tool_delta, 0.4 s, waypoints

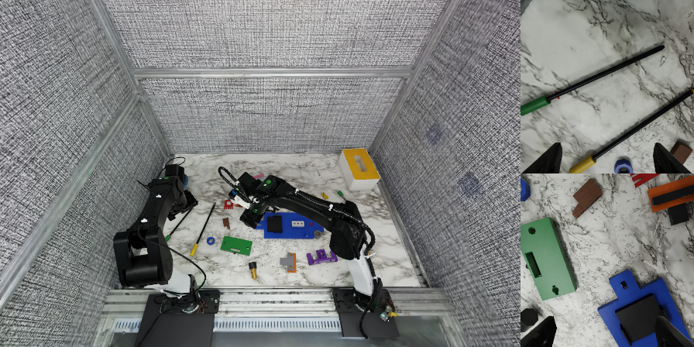R -37 761 413, -23 96 15, 48 -2 88, 79. L -321 766 442, -16 97 20, 77 0 63, 70. Camera 897, -1 77 64, 100 1 0

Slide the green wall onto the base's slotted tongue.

R515409572511499469501 L499495502500500498500
